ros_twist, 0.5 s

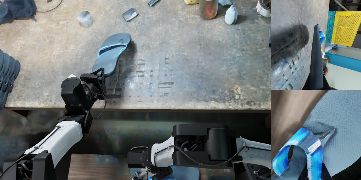R 117 71 26, -2 7 -100, 97 24 0, 22. L 454 153 312, 82 -43 -38, 35 -14 92, 12. Camera -9 -4 1031, 44 7 -90, -25 -95 -20

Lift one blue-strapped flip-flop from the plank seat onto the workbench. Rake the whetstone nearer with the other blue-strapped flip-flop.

right_twist: {linear: {x: -0.007, y: -0.018, z: 0.110}, angular: {x: -0.07, y: 0.01, z: 0.00}}
right_gripper: {position: 0.000}
left_twist: {linear: {x: 0.152, y: -0.048, z: -0.006}, angular: {x: 0.00, y: 0.06, z: -0.02}}
left_gripper: {position: 0.000}
